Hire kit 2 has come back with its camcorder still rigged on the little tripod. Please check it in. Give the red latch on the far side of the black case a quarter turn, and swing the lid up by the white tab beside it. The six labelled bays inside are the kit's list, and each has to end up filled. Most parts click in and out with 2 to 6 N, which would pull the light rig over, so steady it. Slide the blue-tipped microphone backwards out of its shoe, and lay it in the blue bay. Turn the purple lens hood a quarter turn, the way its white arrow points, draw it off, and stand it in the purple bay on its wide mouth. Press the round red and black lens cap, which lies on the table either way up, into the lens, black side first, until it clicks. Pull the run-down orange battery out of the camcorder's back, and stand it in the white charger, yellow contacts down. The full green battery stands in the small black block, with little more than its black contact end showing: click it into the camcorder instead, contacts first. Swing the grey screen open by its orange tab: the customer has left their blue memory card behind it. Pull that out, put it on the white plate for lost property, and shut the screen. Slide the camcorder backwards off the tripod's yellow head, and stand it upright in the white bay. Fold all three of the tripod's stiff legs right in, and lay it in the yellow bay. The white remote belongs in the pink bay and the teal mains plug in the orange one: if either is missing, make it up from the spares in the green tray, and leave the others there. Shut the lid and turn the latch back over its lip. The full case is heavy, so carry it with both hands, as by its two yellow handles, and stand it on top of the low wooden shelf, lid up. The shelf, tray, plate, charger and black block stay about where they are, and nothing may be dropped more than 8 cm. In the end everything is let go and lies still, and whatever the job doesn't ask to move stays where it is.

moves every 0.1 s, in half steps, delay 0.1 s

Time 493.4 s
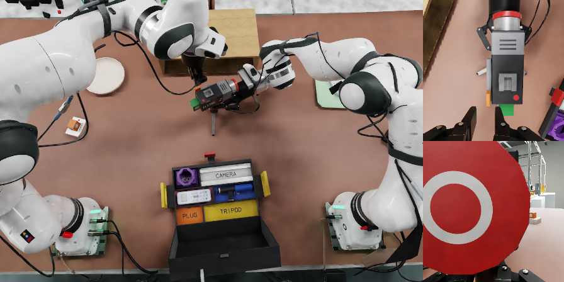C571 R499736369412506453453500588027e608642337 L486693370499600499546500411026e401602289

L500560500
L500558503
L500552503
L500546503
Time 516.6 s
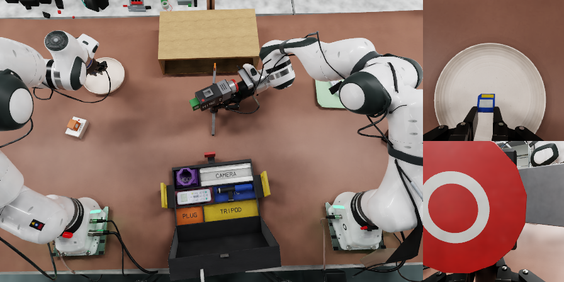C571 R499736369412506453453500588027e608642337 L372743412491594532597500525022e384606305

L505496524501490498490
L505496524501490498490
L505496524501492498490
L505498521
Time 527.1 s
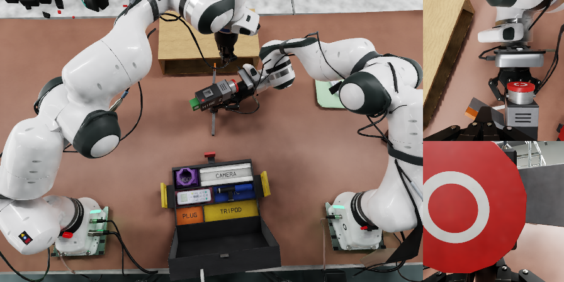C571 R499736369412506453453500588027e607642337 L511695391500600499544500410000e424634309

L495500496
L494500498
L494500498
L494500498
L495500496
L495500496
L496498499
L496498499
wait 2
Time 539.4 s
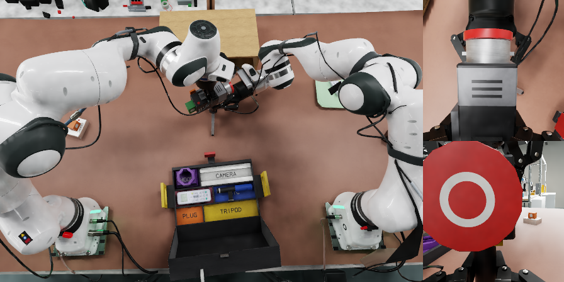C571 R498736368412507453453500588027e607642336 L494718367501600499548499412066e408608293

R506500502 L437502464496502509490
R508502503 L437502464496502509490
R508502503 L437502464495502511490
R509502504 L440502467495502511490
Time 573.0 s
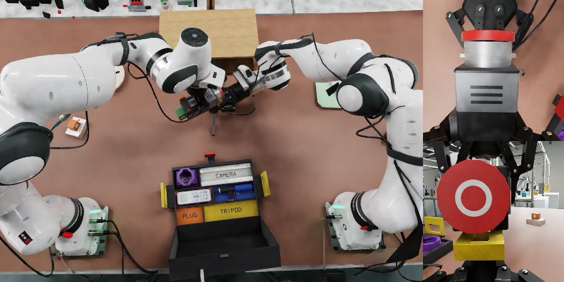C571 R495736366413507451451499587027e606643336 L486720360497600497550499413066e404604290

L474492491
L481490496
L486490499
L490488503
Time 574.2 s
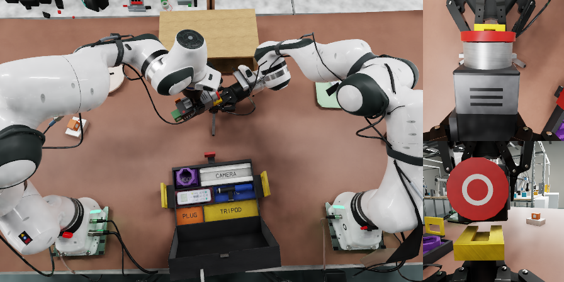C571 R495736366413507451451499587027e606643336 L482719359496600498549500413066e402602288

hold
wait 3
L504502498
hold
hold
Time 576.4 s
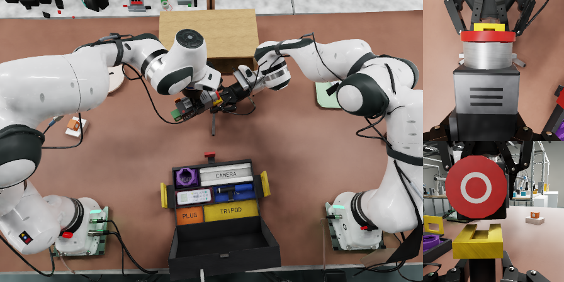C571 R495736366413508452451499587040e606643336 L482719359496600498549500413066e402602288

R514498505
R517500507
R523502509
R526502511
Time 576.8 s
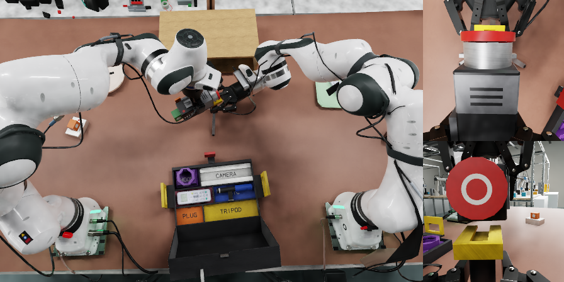C571 R495735367413507452451499587040e606643336 L482719359496600498549500413066e402602288

R526504511
R524502508500502500500
R519502504
R514502501
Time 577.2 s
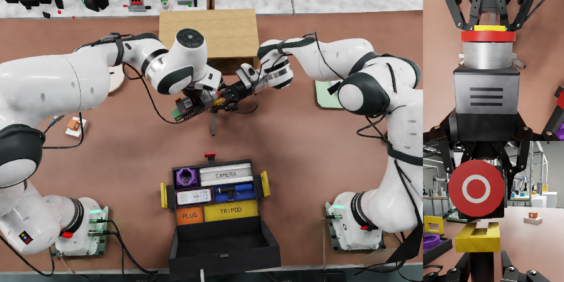C571 R498736368412507452452500588040e607643336 L482719359496600498549500413066e402603288

R511502498
R508502499
R508502499502500501460
R507500500502500501460
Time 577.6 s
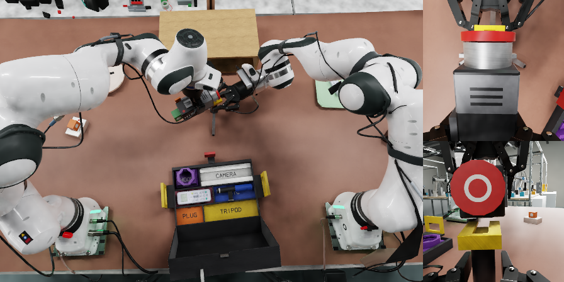C571 R498736368412507453452500588040e607642336 L482719359496600498549500413066e402603288

R507500500500500500461
R504500501500498500473
R503500500500498500473
R501500498500498500473
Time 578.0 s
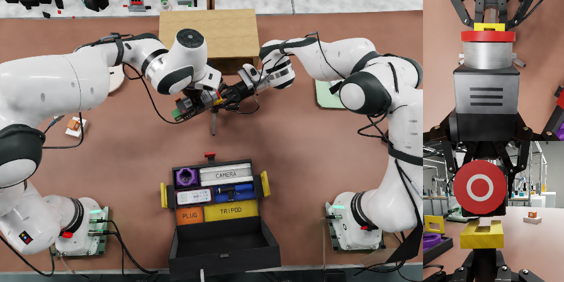C571 R499736369412507453453499588027e608642336 L482719359496600498549500413066e402603288

hold
hold
hold
hold
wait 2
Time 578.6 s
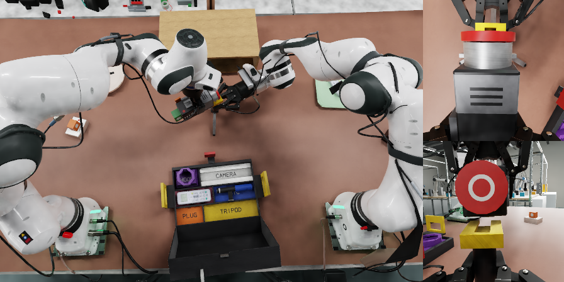C571 R499736368412507452452499588027e608642337 L482719359496600498549500413066e402602288

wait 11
L497476488500504500490
L495452476499510502490
L508448459499522504490
L518448444498534506490
L527468435498536506490
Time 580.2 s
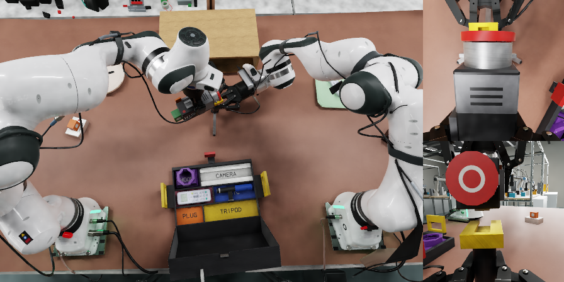C571 R499736368413507452452499588027e608642337 L484714355494600496544499410066e402602286

L528490434500534507490
L527510438503528507490
L524522443503524507490
L520532448504520505490
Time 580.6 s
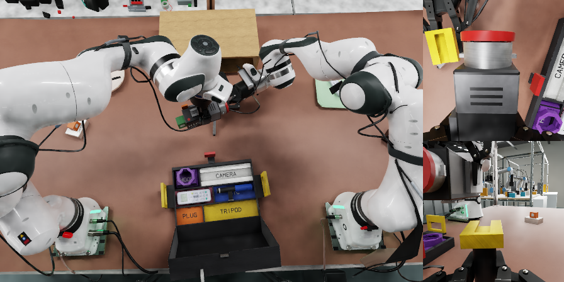C571 R499736368413507452452499588027e608642337 L490713345492600495533497406066e402601284

L521540451505518506490
L521544454505518506490
L526546454506516505490
L528548454508514503490
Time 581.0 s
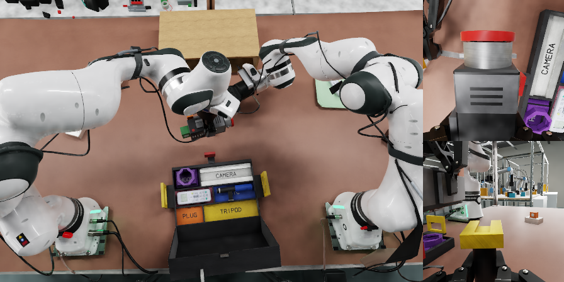C571 R499736368413507452452499588027e608642337 L494717335490599493526496404066e405602283

L528548454508512503490
L528548454508510503490
L527548453508510503490
L527548455506508502490
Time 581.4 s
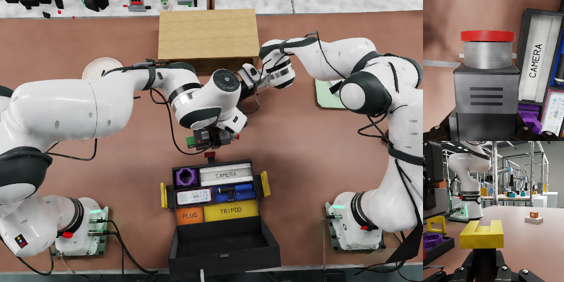C571 R499736368413507452452499588027e608642337 L499723326488599493522496402066e409604283

L527548455506508502490
L527548455507508500490
L530548455509510501490
L531548453509510501490
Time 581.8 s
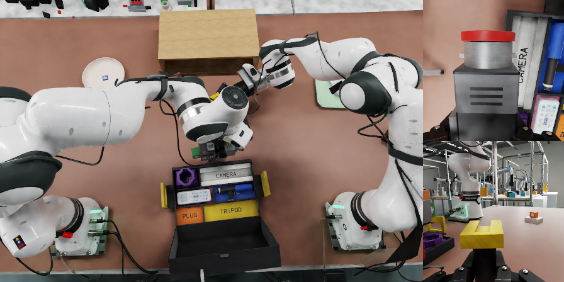C571 R499736368413507452452499588027e608642337 L503729318487599493519496402066e412606283

L529548452507510500490
L529546457507508500490
L527542465507508500490
L523536475507506500490
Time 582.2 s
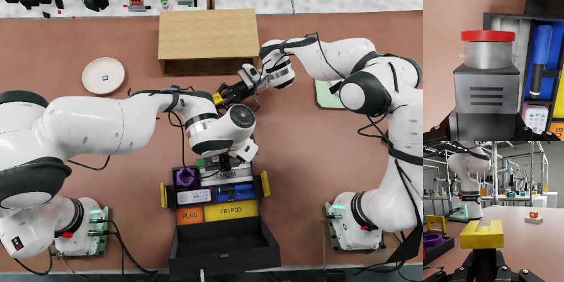C571 R499736368413507452452499588027e608642337 L507735309487599494517496401066e416608282

L518526488507506500490
L517520493507506500490
L515518496507506500490
L515518496507504500490
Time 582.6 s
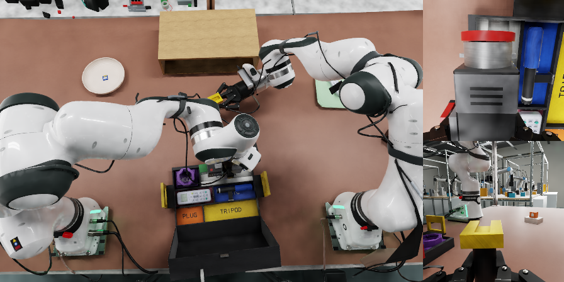C571 R499736368413507452452499588027e608642337 L510738305486599494515496401066e419610282

L514518495507504500490
L515518493507504500490
L515518493507506500490
L515518493508506499490
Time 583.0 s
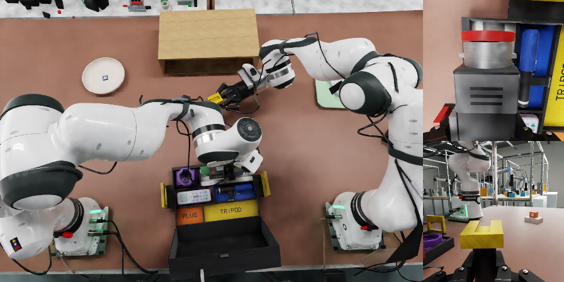C571 R499736368413507452452499588027e608642337 L511740303486599493515496401066e420611282

L511516498508506499490
L508514503508504499490
L505510506507504500490
L503508510507504500490
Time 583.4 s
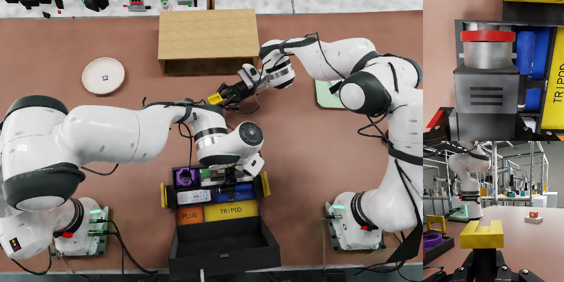C571 R499736368413507452452499588027e608642337 L512741301486599494515496401066e421611282

L503508510506504499490
L501508508507504500490
L503508507506504499490
L502506504
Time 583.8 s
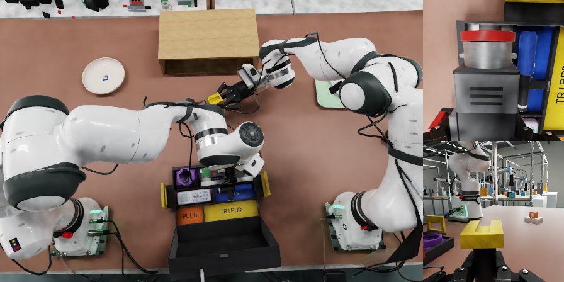C571 R499736368413507452452499588027e608642337 L512741302486599496514498401066e422612282

hold
hold
hold
hold
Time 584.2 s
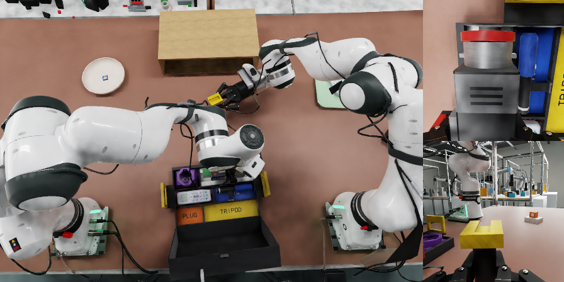C571 R499736368413507452452499588027e608642337 L513742302486599497513499401066e422612282

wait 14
R500480500 L498504496
R500462500 L496510495
R502444501487504493490 L495520494
R506428502477508488490 L495530494500500503490
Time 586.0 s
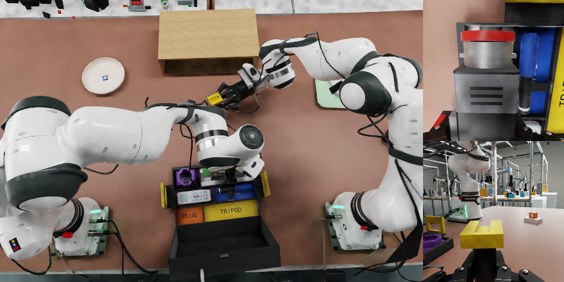C571 R499735369412507452452500588027e608642336 L513742302486599497513499401066e422612282

R513424499466510483490 L496538495
R519426494458512480490 L500546497
R523434489455514477490 L506550499
R524440488453514476490 L507552500
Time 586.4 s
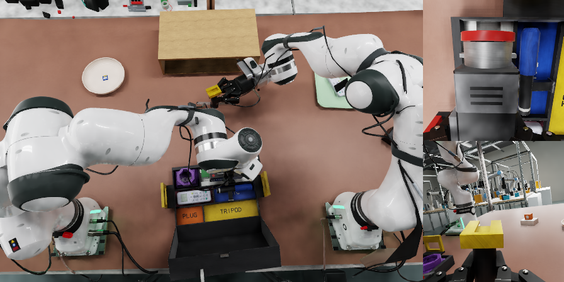C571 R498727372410505456457518589027e609637335 L511746301485599497512499401066e423613282

R524446488452514478490 L507546500
R523450489452514478490 L506540502
R521452491452514478490 L507534500
R521454491451514479490 L507532500
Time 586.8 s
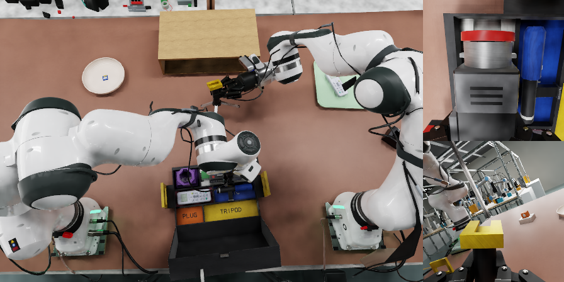C571 R500720373408503461466544583027e612632333 L511751301485599497512499401066e425615283

R519454491451514479490 L509526501
R519456491450514481490 L509520501
R519458491450512481490 L509516501
R519458491450512481490 L508512503
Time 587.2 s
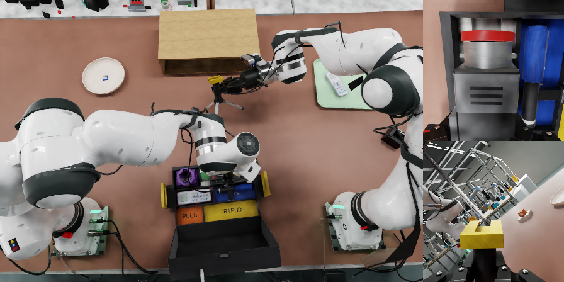C571 R501716375406502467476567571027e613628331 L511753301485599497512499401066e426616283

R518458488451512482490 L509512501
R517458487450514484490 L509510501
R516458484450514484490 L509510501
R517460480449512485490 L507506500
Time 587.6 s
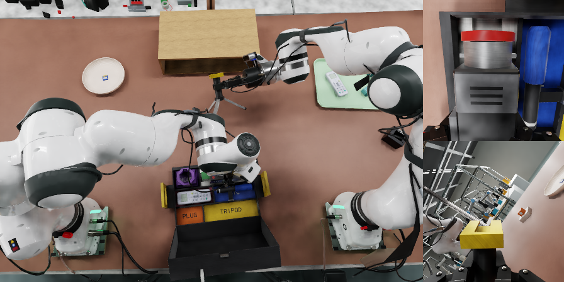C571 R501711376404501473487586549027e615624328 L512754301485599497513499401066e427617283

R516460477449512485490 L504502501
R518458476449512485490
R517460473453512486490
R517462470459510488490 L496498499
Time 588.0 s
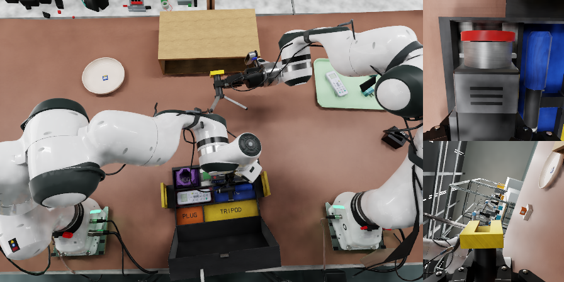C571 R502708376403499478493596528027e616621326 L513755301485599497513499401066e427618284

R517464470465508490490 L496498499
R515470472476506492490 L496498499
R516472474477506494490 L496498499
R515472476477506494490 L496498499
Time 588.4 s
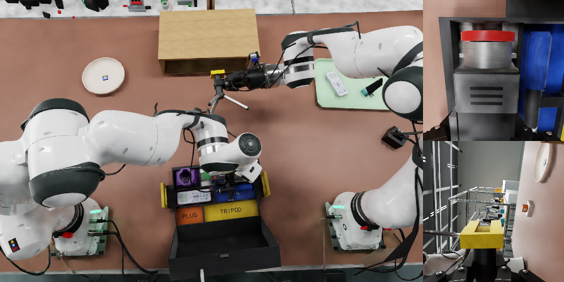C571 R502705374402499482497599510027e617617323 L513755301485599497513499401066e428618284

R515474476480506493490 L496498499
R514478478486504495490 L496498499500500500514
R514480481494502495490 L496498499500500500513
R513482482 L496498499500500500513
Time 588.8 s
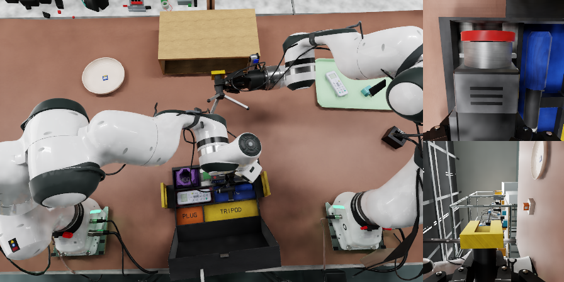C571 R502704373401499483498600501027e617615321 L513755301485599497513499401069e427618284

R513482485 L494498498499500502507
R512484487 L492502497
R512484487 L492506497
R507486490 L495506496
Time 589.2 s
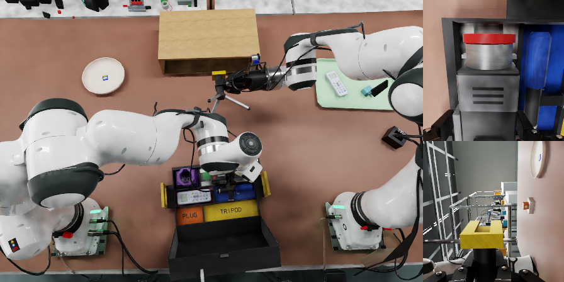C571 R503703372401499484499600500027e618614320 L513754302485599498513499401079e427617284

R505492494 L497506498
R500496497 L497506498
L498506496
R498504503 L498506496
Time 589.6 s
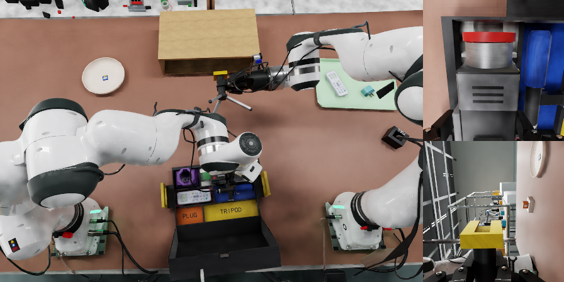C571 R504701371401501484500600501027e618611317 L512754301484599497513499401079e427617284

R496506505 L500506497
R496504505 L501504498
R496504505 L503504500
R496504505 L503504500
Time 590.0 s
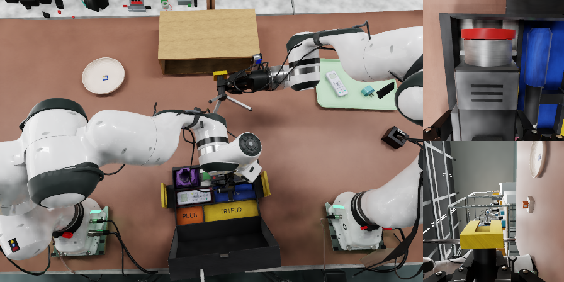C571 R504701370401501484500600501027e618611317 L512754301484599497513499401079e427617284

R496504505 L503504500
R496504505 L503504500
R496504505 L503502500
R496504505 L503502500
R496502505
R496500505
R496498505
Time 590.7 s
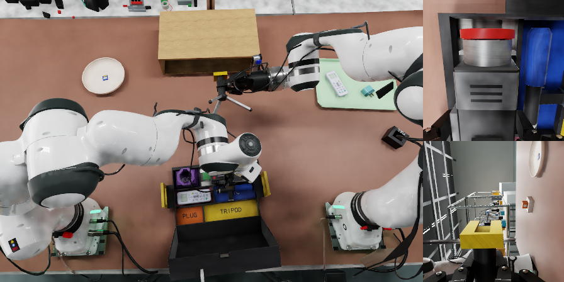C571 R504702371401501484501600500027e618612318 L512755301484599497513499401079e427617284

R498498503
hold
hold
hold
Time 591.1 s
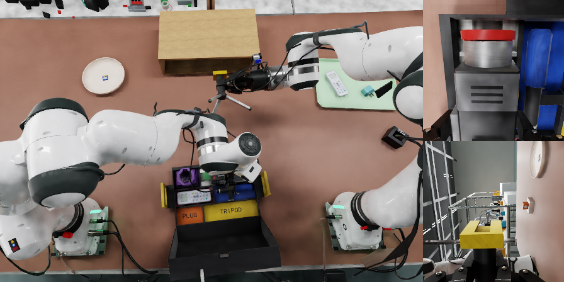C571 R504702371401500484500600500027e618612318 L512755301484599497513499401079e427617284

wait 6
L503482500
L507462500
L509442501
L506426502
L493404507502494494500
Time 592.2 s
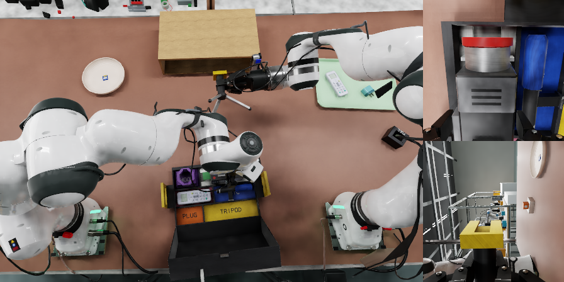C571 R504702371401500484500600500027e618612318 L514752301486599497513499401079e426617284

L483390510503486485500
L464390516505476476500
L444398519505468469500
L429410520506462465500
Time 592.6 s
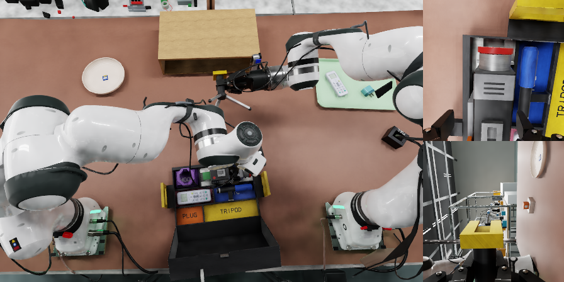C571 R504701371401500484500600501027e618612318 L516740304494600497518498402079e420611281

L422418520504460464500
L419426520502460462500
L422428520501460464500
L423432521500460463500
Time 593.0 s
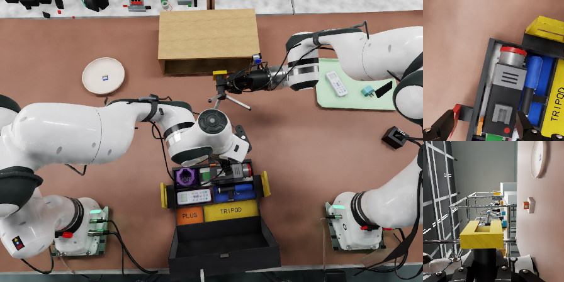C571 R504701371401500484500600501027e618612318 L510729308515599498536493407079e406601276

L426434523498462462500
L429436527496464460511
L431440531495466462511
L433442531495466462510
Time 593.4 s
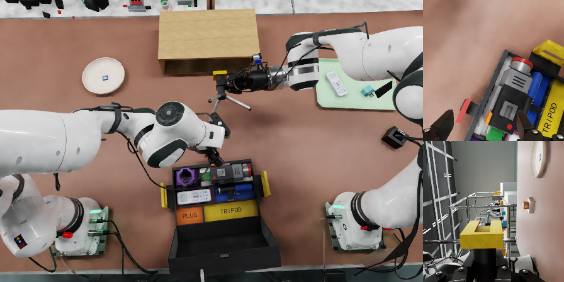C571 R504701371401500484500600501027e618612318 L503722313535594499551480416085e394595270

L439444533492468463500
L444446534491470461500
L449446533488470462500
L458448531485472459500
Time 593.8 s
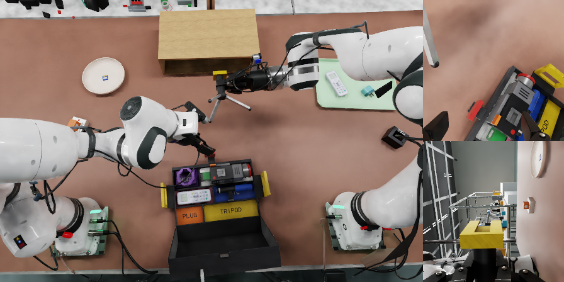C571 R504702371401500484500600501027e618612318 L495716321553585503560465428090e387593265

L465448531483472458500
L472450529482476457500
L477450528478478455500
L483450530477480454500
